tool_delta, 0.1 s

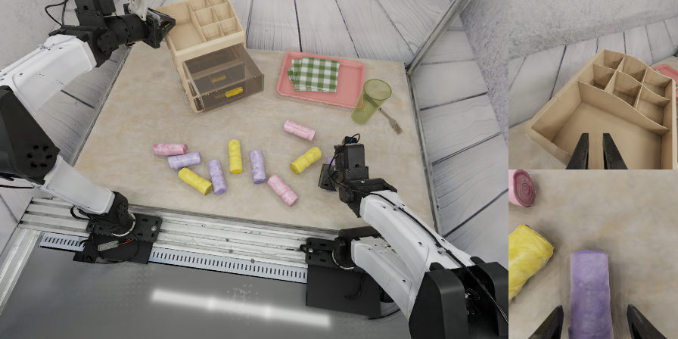R 244 674 297, 13 83 54, 98 -1 -21, 61. L -224 415 622, 55 34 76, 80 2 -60, 13. Camera 708, 0 91 42, 100 0 0

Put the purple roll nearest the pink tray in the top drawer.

R495497516503504500499 L480498506501494496499
